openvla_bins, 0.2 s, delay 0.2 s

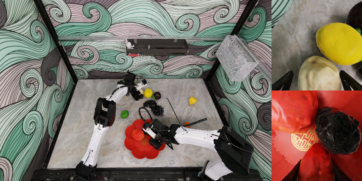R 109 306 857, -26 44 86, 65 -58 49, 52. L 24 18 1096, 46 22 86, 50 73 -46, 93. Camera 883, 0 -64 -76

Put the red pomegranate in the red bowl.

128 128 128 128 128 128 33 128 128 128 128 128 128 253
